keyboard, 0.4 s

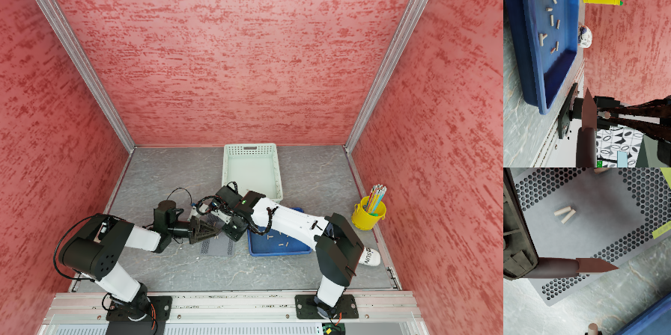R -63 776 355, -24 96 16, 56 0 83, 4. L -129 787 352, 99 14 -3, 14 -99 3, 10. Camera 888, 0 77 64, 100 0 0

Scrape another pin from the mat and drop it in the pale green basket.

R> x4 L> a1 x10
